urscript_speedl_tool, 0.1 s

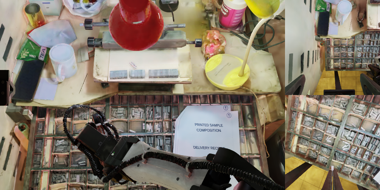R -101 771 248, -24 90 37, 93 10 36, 2. L -324 515 304, -1 89 45, 100 0 1, 94. Camera 824, 0 87 49, 100 0 0

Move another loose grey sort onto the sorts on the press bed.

speedl(in_tool([0.165, 0.142, -0.123, 0.17, 0.68, -0.31]), a=5) # right
rq_move(255) # right
speedl(in_tool([0.000, 0.000, 0.000, 0.00, 0.00, 0.00]), a=5) # left
rq_move(0) # left
